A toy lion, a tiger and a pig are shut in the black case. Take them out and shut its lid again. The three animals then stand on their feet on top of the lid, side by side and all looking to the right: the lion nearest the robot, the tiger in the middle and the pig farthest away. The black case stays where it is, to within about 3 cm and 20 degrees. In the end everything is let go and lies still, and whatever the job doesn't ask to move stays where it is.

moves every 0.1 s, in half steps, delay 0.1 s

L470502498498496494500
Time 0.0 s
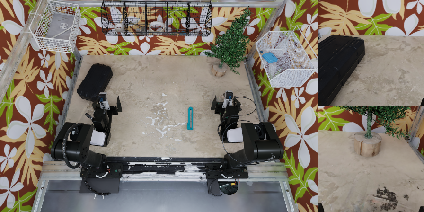C561 R589716385518522596598489484091 L434712382495515599600502505091

L440504495495492488500
L418504494493490483500
L420504492494494479500
L428508493492498477500
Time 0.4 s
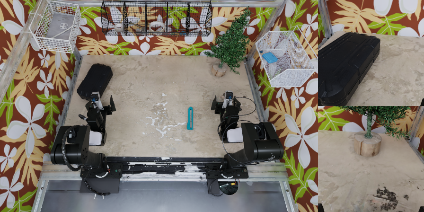C561 R589716385518522596598489484091 L421712381487518598599497514091

L432510495492500477500
L432504499494500477500
L431496505498502478500
L437494505498502478500
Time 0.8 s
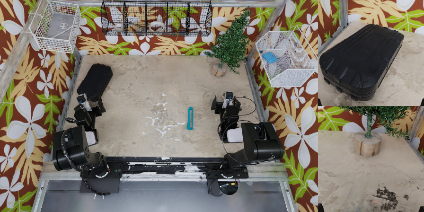C561 R589716385518522596598489484091 L407715379483524596597488521091

L461496507497504482500
L471500506497506484500
L474502504497504486500
L466500503497500488500
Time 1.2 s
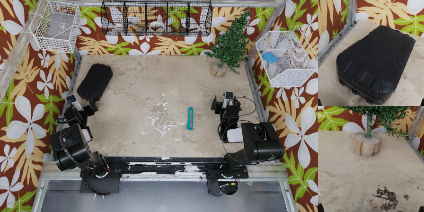C561 R589716385518522596598489484091 L399715379483527595596481522091

L469496506499500490500
L475494506499502490500
L477496506499502492500
L479496506501502492500
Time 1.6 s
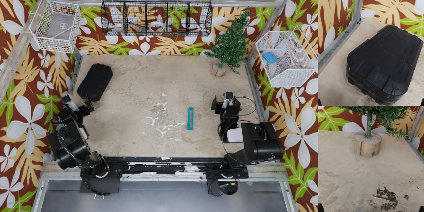C561 R589716385518522596598489484091 L395716379483529594594477524091

L481496507500500494500
L482494505500500494500
L479490506
L483488507
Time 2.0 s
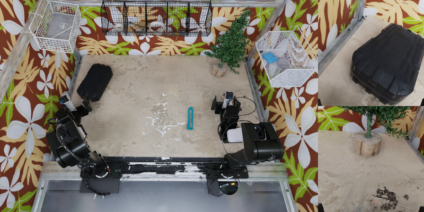C561 R589716385518522596598489484091 L392716378483530594594475525091

L489490507
L496492506
L496492506
L494490506
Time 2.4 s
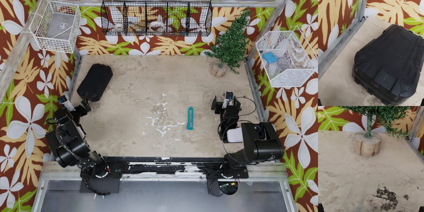C561 R589716385518522596598489484091 L392716379484530594594474524091

L494492506
L496494504
hold
hold
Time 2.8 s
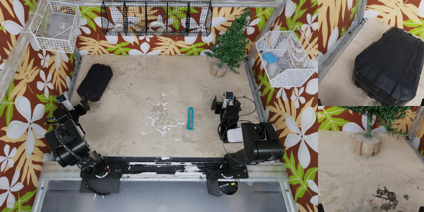C561 R589716385518522596598489484091 L391715379484530594594474524091

hold
L492508527497508488500
L484516555494514477500
L481518559492516475500
L487522561490520471500
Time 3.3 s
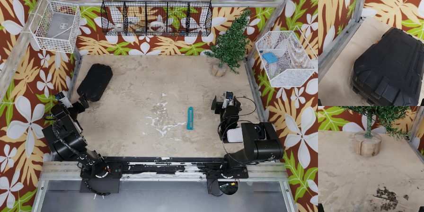C561 R589716385518522596598489484091 L388716387491532594592468520091

L493526562488522467500
L496526554488520471500
L496532554488522467500
L498534556487524465500
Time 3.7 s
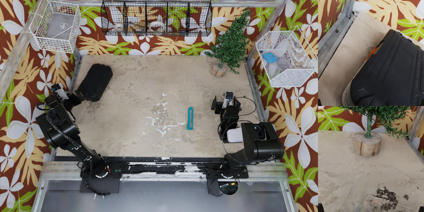C561 R589716385518522596598489484091 L385719397504536593589456513091

L498532552488520469500
L512534547490516477500
L529536544491512483500
L539532535493508487500
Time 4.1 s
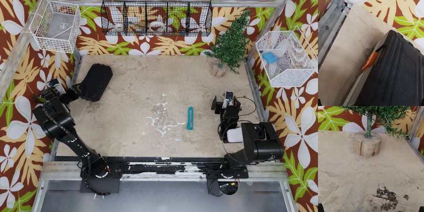C561 R589716385518522596598489484091 L382722405514538591584447509091

L546526524497506492500
L546514504
L539510491
L527510486
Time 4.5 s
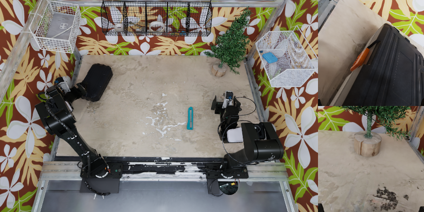C561 R589716385518522596598489484091 L388726408519539590582443507091

L525498488
L531492488
L535492487
L531490488
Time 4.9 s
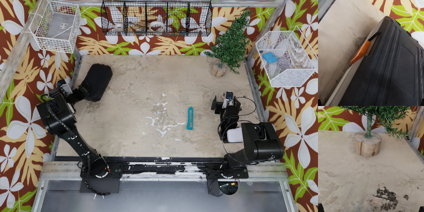C561 R589716385518522596598489484091 L390727406518540590582443509091

L531490490
L531490490
L533490488
L535490489
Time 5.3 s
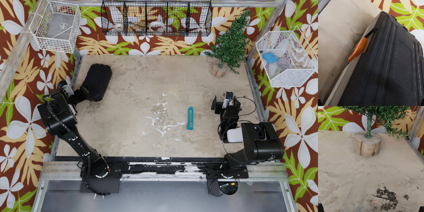C561 R589716385518522596598489484091 L392727405517540590582443510091

L531490492
L525490494
L520488498
L520488498
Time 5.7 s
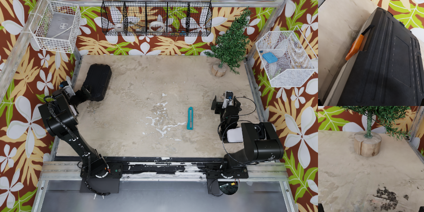C561 R589716385518522596598489484091 L393727404517540590582443510091

L520490498
L520488498
L518490497
L512492501
L506492502
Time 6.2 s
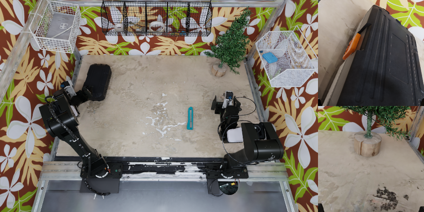C561 R589716385518522596598489484091 L395727404518540590582443509091

L504494502
L504494502
L504494502
L502494502
L500496500
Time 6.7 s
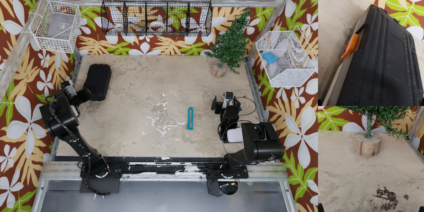C561 R589716385518522596598489484091 L396726404518540590582443509091

hold
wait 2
L506498496
L514500495
L514500495
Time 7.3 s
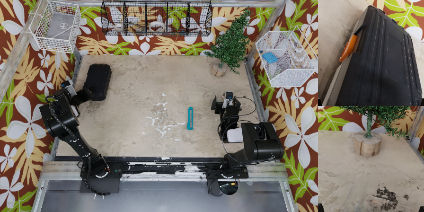C561 R589716385518522596598489484091 L397726404518539590582444508091

L508502497
L494502502
L486504503496498498500
L483506509493498487500
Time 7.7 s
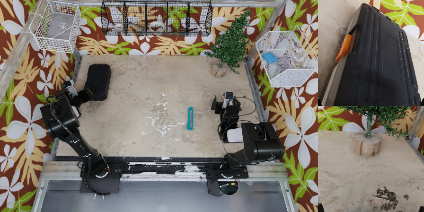C561 R589716385518522596598489484091 L398725403519539590582444507091

L481506515490498479500
L482508521486500471500
L479522518481498464500
L477540512475496460500
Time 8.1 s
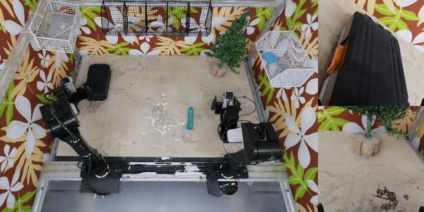C561 R589716385518522596598489484091 L398720408525535590578437503091

L475550508471494458500
L475550508469494456500
L475544510471496456500
L480542504475496466500
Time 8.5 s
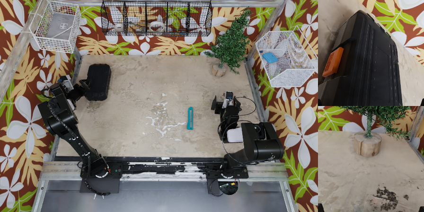C561 R589716385518522596598489484091 L396721411532537587566425508091

L482544501476494468500
L482544501476494470500
L480544502476494470500
L480544504476496470500
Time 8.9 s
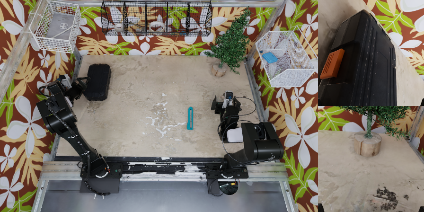C561 R589716385518522596598489484091 L395722413536537585557419511091

L482542503476496470500
L482542503478496472500
L482542501478496474500
L484542497481494481500
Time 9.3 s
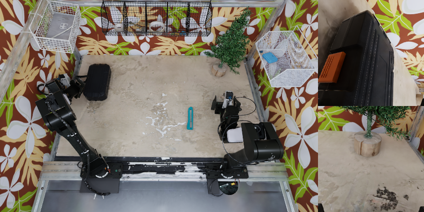C561 R589716385518522596598489484091 L394722415540537584549414514091

L486542493483494485500
L487540491485494489500
L489542491485496489500
L489540491485496491500
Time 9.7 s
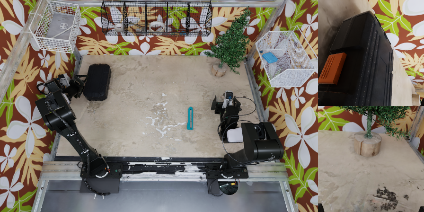C561 R589716385518522596598489484091 L393723415541537583547413516091

L489536491486496493500
L492522495492496495500
L494508500
L494500502
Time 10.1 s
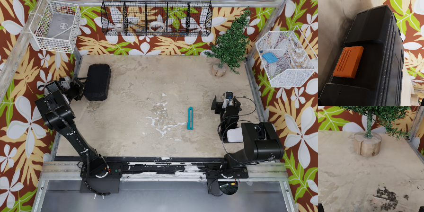C561 R589716385518522596598489484091 L393727413542540581542412522091

L494498504
L494498504
L494498504
L496498502
L496498502
L496498502
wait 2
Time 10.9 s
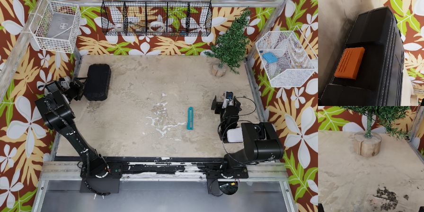C561 R589716385518522596598489484091 L392727414541540582542412522091

hold
hold
hold
L499506514498500494500
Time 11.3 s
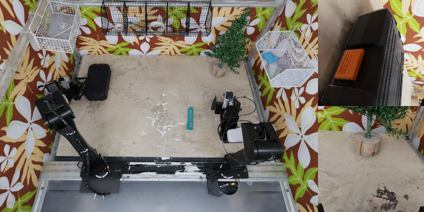C561 R589716385518522596598489484091 L392727414541540582543412521091

L496514526497498488500
L499516538497502482500
L509512543498504478500
L517504543498508480500
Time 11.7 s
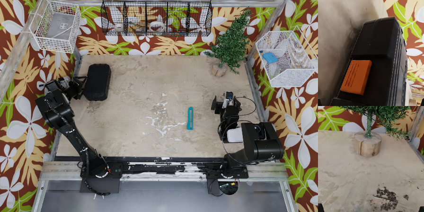C561 R589716385518522596598489484091 L389730417541539582538411524091

L523496542499510484500
L526494528499510488500
L525498512497508490500
L522496500497506490500
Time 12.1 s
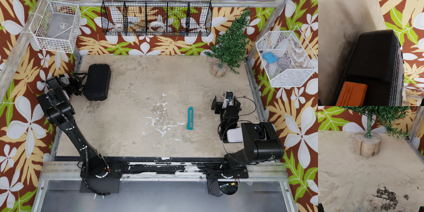C561 R589716385518522596598489484091 L389729424544536582534409522091

L520490498497506492500
L520480498497506492500
L518472497496506494500
L518460499498506494500
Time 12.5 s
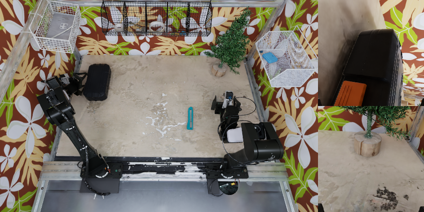C561 R589716385518522596598489484091 L389730424545537582532408524091

L518448499500506496500
L520436500502506498500
L522424500502506498500
L524418502504506498500
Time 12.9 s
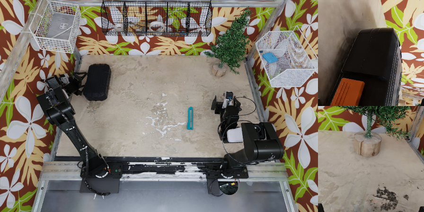C561 R589716385518522596598489484091 L390727424545538581531408526091

L526420502504506498500
L526438500502506498500
L524454498502506498500
L520464498502506498500
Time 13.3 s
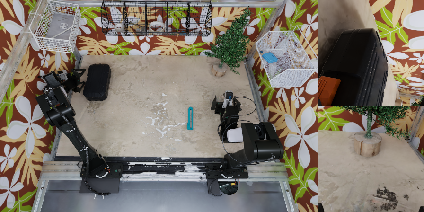C561 R589716385518522596598489484091 L390721424545537581531408524091

L518468497502506498500
L518468499502506498500
L518466499502506498500
L516468499504506500500
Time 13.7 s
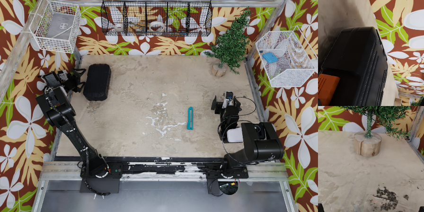C561 R589716385518522596598489484091 L391721424546537580531408525091

L512472501
L506486500
hold
L502508498
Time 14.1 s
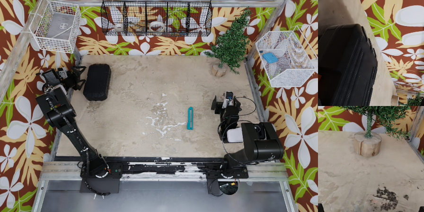C561 R589716385518522596598489484091 L393716424548536580531408522091

L500508498
L500508500
L500506500
L500506500
L500506500
L500506500
L500506500
L500506500
L500506500
L500506500
L500506500
L500506500
L500506498
L500506500
L494504496500498502500
L488502493500498506500
L485506487501498508500
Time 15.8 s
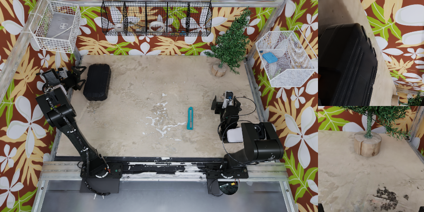C561 R589716385518522596598489484091 L393716424548536580532408522091

L485512481501498510500
L488520477499496510500
L486522475499496510500
L488522477501496508500
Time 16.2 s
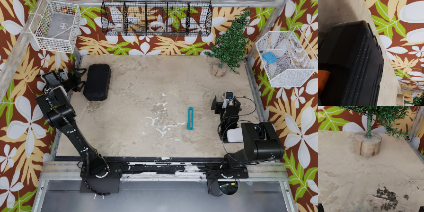C561 R589716385518522596598489484091 L392720422547538580536409522091

L489518481504498506500
L491518485
L491520489
L492524493502498500500
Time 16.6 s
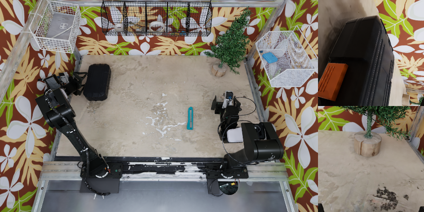C561 R589716385518522596598489484091 L392724419546539580538410522091

L494532494500498496500
L498536502499500492500
L502538506497502488500
L505528512495502488500
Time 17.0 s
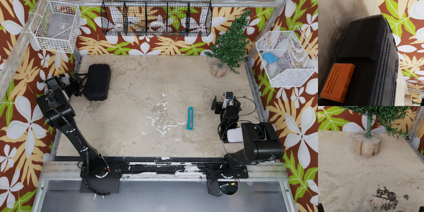C561 R589716385518522596598489484091 L392728419546538580537410522091

L507512519497502488500
L506498523499504490500
L505496518501504492500
L507502517499504492500
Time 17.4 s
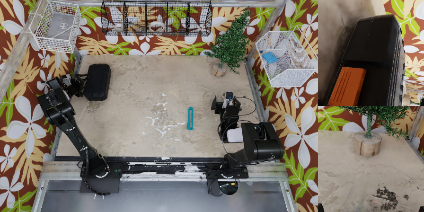C561 R589716385518522596598489484091 L393729422548537580536409521091

L509508515495502490500
L511508517495504490500
L509506513495502490500
L508506507495502490500
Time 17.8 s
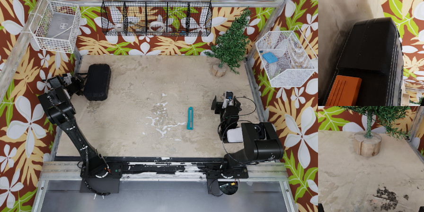C561 R589716385518522596598489484091 L393730424549537579535409521091

L506504502495502492500
L508504503495502492500
L508504503497502492500
L508506503497502492500
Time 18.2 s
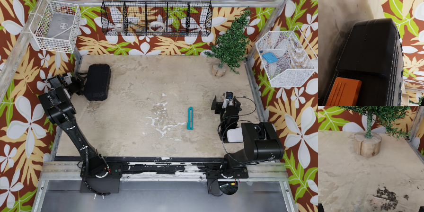C561 R589716385518522596598489484091 L393730424549537579534409522091

L508506501497502492500
L508504501496502494500
L508502499
L508502499
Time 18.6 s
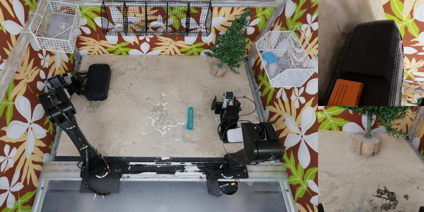C561 R589716385518522596598489484091 L393730425549537579533408523091

L508502497
L508500497
L506500496
L506500496
L506502498
L504500498
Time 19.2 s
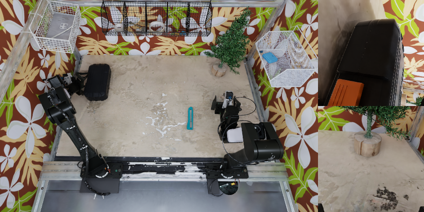C561 R589716385518522596598489484091 L393730424550537578532408523091

hold
hold
hold
hold
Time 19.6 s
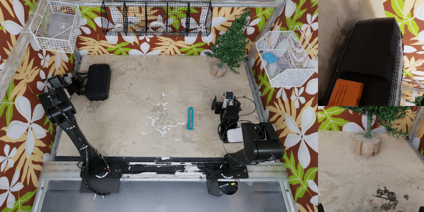C561 R589716385518522596598489484091 L393730424551537578531408523091

hold
L500496502
L500492502
L500486502
L500482502
L498472502
L498464502
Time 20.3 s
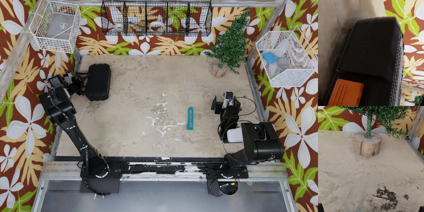C561 R589716385518522596598489484091 L394730424551537577530408524091

L498452502
L498442504506500504500
L498430504506500504500
L498420504508498507500
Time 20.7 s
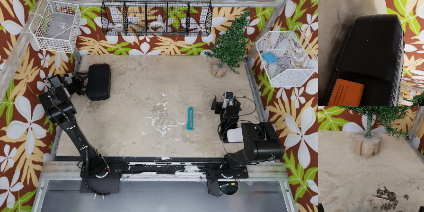C561 R589716385518522596598489484091 L395730424552538576529408527091

L496412506512498507500
L495406508513498509500
L489412511515498511500
L487422511515498511500
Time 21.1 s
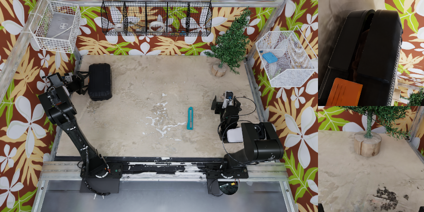C561 R589716385518522596598489484091 L396727423553540575527408529091

L485430513517498511500
L485434513517496511500
L485434513517496511500
L485434513517498511500
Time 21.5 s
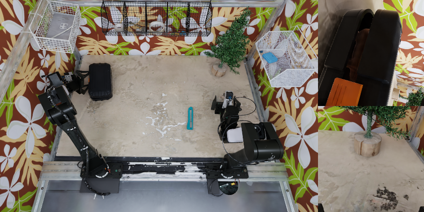C561 R589716385518522596598489484091 L397725423554540575527408529091

L485438513517498511500
L485456511513498511500
L483476509509496509500
L481494507506496506500
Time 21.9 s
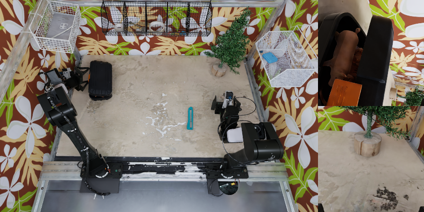C561 R589716385518522596598489484091 L397717424553537576530408524091

L484504503504496504500
L488506501
L492510499
L492512497
